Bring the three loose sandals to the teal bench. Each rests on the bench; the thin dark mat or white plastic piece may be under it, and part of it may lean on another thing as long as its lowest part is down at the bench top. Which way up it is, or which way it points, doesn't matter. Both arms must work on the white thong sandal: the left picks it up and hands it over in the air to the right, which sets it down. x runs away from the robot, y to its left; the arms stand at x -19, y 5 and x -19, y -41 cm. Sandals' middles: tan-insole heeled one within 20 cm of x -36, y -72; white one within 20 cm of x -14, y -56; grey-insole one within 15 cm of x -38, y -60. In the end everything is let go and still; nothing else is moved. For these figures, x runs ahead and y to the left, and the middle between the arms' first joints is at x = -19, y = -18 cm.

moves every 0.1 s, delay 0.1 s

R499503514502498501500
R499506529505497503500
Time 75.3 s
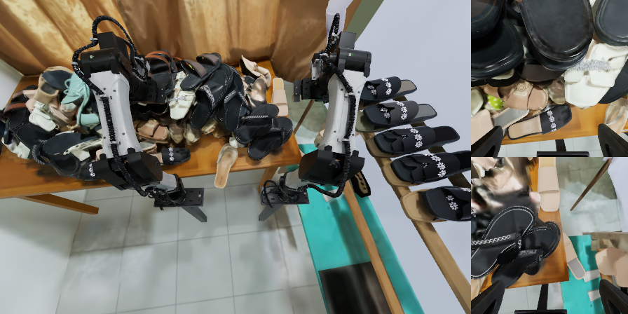C563 R562624375499588548600501501094 L422623370498589546600500504094

R499517546504495505500
R499526557503494507500
R498535563501493508500
R498539565501492508500
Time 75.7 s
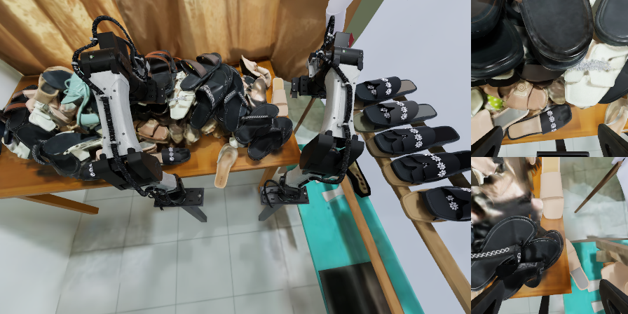C563 R562631387493589546600506504094 L422623370498589546600500504094

R499541565501492509500
R501541565502492509500
R502539565503493509500
R504534566505493509500
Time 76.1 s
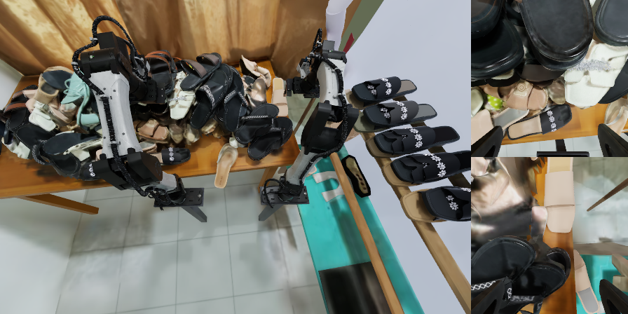C563 R562649404483591538598515509094 L422623370498589546600500504094

R506532565507494508500
R506535563507494508500
R506536556505495508500
R506535551505496507500
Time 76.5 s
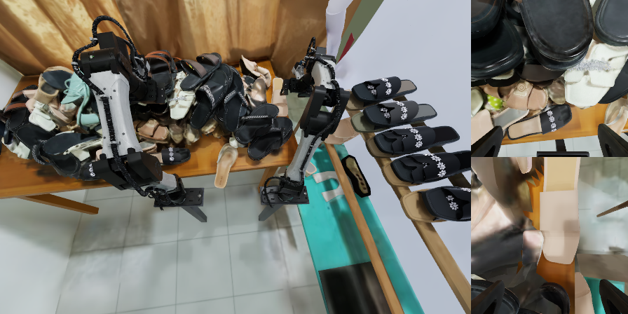C563 R563665421474590536597523513094 L422623370498589546600500504094

R505526539504497506500
R504518530504498504500
R503505520504498503500
R503497514505498502500
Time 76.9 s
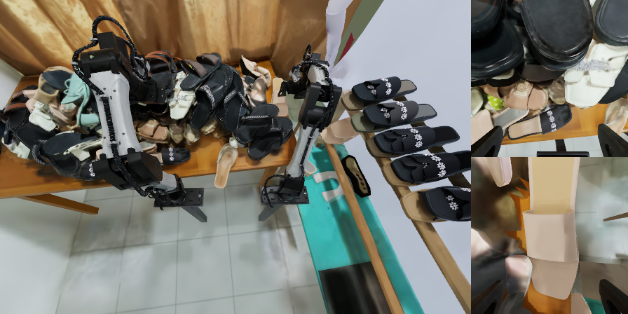C563 R564677431470589534595527514094 L422623370498589546600500504094

R502494510505498502500
R502494509504499502500
R502495508504499502500
R503495507503499502500
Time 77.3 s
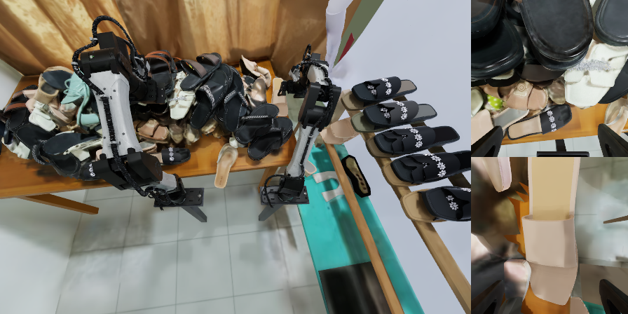C563 R564677433469588535595527515094 L422623370498589546600500504094

R502496506503499502500
R501499504
R500502501
R499502501
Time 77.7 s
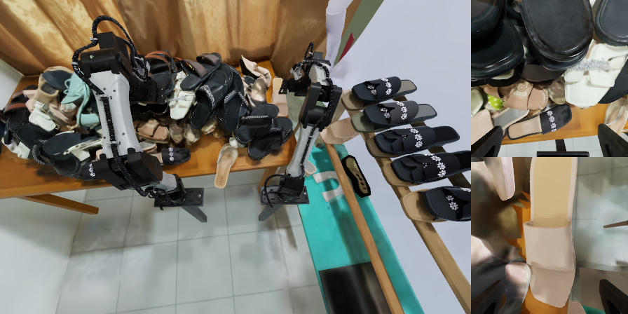C563 R565675434468587538595528516094 L422623370498589546600500504094

R499502500
hold
hold
hold
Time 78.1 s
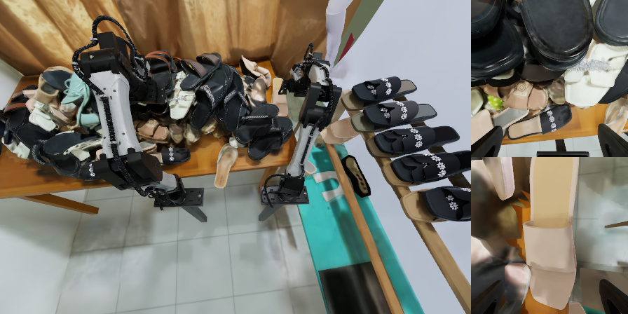C563 R565676434467587537594529517094 L422623370498589546600500504094

R497508507501501499500
R495516514502503498500
R491526516501502498500
R489534514
R487536509497502499500
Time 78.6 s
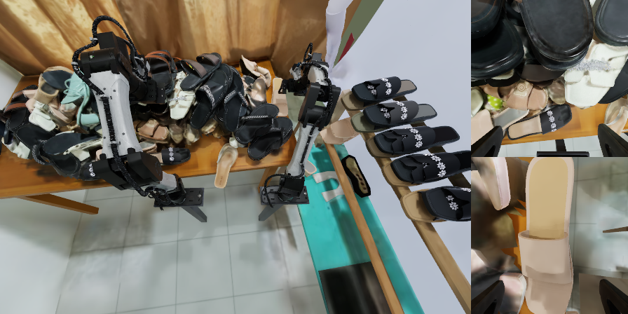C563 R565679438468585541595528517094 L422623370498589546600500504094

R487535506496502499500
R490531504496502499500
R493529503496503499500
R494527502496503498500
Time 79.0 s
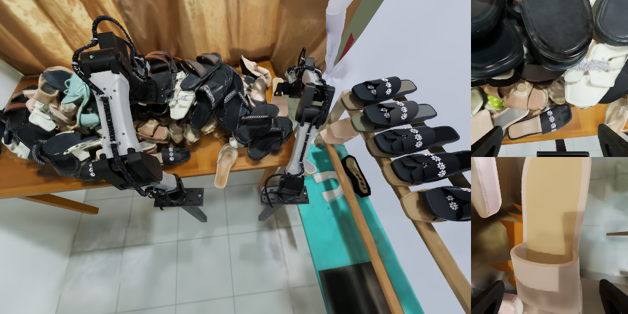C563 R561686442467585540594528518094 L422623370498589546600500504094

R494524501496503498500
R493522500496502498500
R493521499496502498500
R495517498496502498500
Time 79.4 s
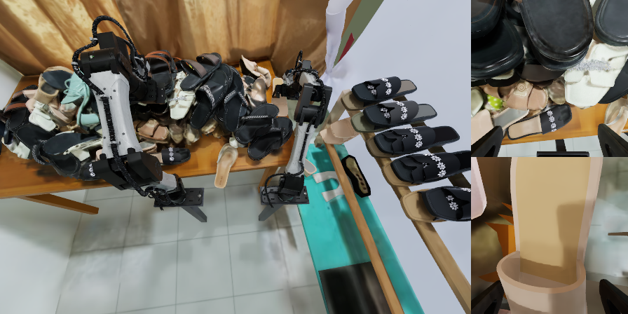C563 R560691443467586540594529518094 L422623370498589546600500504094

R497513497497502498500
R498511497497502498460
R498510497497502498460
R498510496497502498460
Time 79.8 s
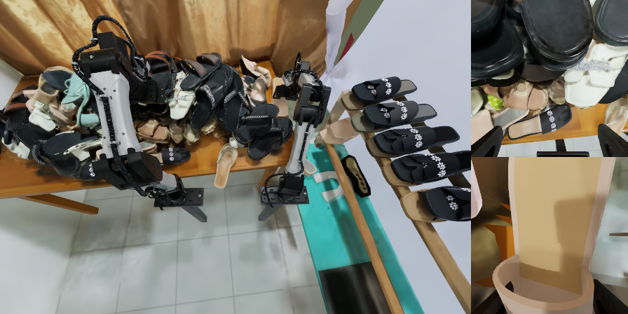C563 R559692444466585540594529518073 L422623370498589546600500504094

R499511496497502498460
R500510496497502498460
R499509496497502499460
R505501496497502499490
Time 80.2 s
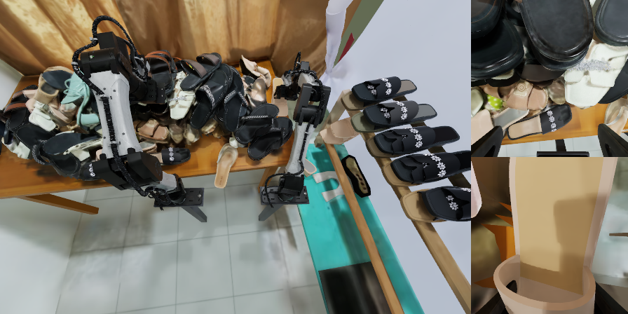C563 R559692444466585540594529518069 L422623370498589546600500504094

R512494496497502499490
R517476497497502499490
R521458497497502499490
R520439498
R520425497
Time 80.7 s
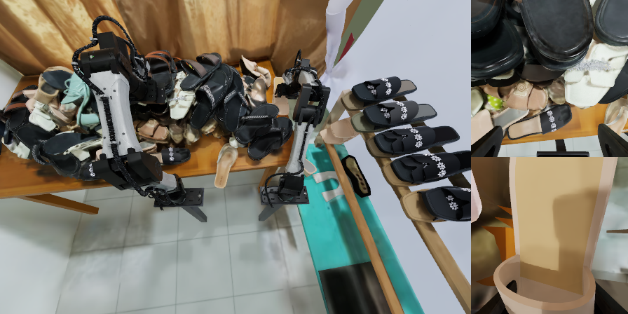C563 R561689444469588537595527516069 L422623370498589546600500504094

R513437495
R505458490500498503490
R500482485497497503490
R500489487497497503490
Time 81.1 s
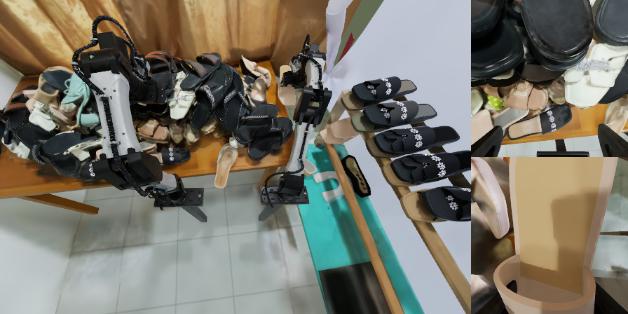C563 R565675446472588539596525513069 L422623370498589546600500504094

R501485493501497503490
R502481497503497502490
R502479501505498502490
R501480502505498502490
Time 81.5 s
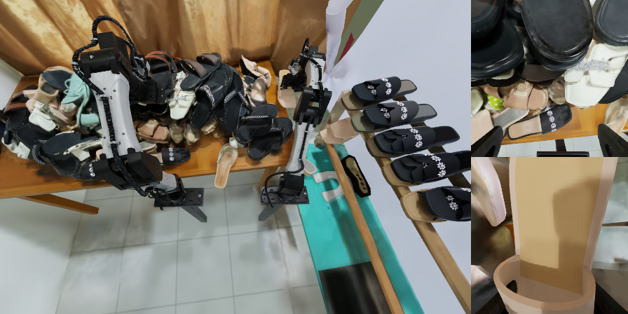C563 R565676443471589534596527513069 L422623370498589546600500504094

R499486502504498502490
R497489500503499502490
R497492501
R498493500
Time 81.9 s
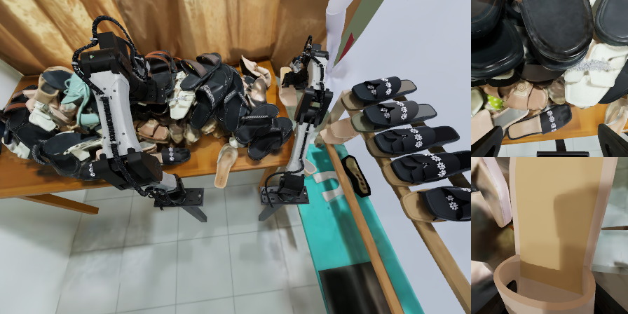C563 R565674444469588536595528515069 L422623370498589546600500504094

R499494500
R500494500
R500494501
R500493502
